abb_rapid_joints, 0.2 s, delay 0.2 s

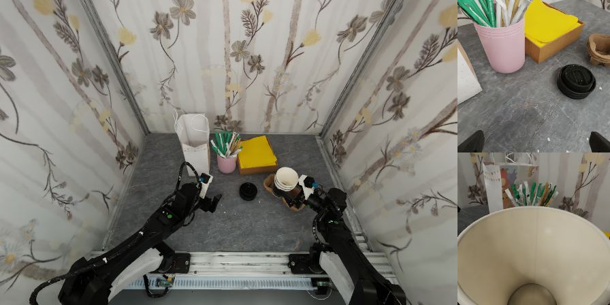R joints -6 46 12 23 -52 -11, 261 -196 193, 68 72 -10, 73 -68 4, 82. L joints -35 50 25 -5 0 -4, 251 125 152, 71 -50 -50, -56 -83 5, 93. Camera -128 56 883, 63 -1 -78, 0 -100 1
T_ROB_R: MoveAbsJ [-5.7,45.6,12.1,23.5,-52.4,-10.5], vmax, fine, tool0;
T_ROB_R: g_MoveTo 82.3;
T_ROB_L: MoveAbsJ [-35.4,49.8,25.0,-4.7,0.3,-4.4], vmax, fine, tool0;
T_ROB_L: g_MoveTo 93.4;

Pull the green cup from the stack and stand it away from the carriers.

T_ROB_R: MoveAbsJ [3.6,47.9,11.5,22.2,-58.1,-11.9], vmax, fine, tool0;
T_ROB_R: g_MoveTo 79.4;
T_ROB_L: MoveAbsJ [-46.3,54.7,34.6,-15.9,-0.1,-2.8], vmax, fine, tool0;
